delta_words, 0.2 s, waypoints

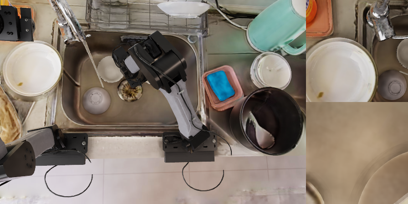R 75 1003 295, 30 94 16, 80 -34 49, 6. L -270 532 274, 0 90 44, 100 0 1, 92. Camera 1049, 12 98 18, 99 -12 0

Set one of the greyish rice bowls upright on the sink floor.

R right 9 up 32 near 11 tipaway 1 cw 2 tipright 1 close 6 L right 0
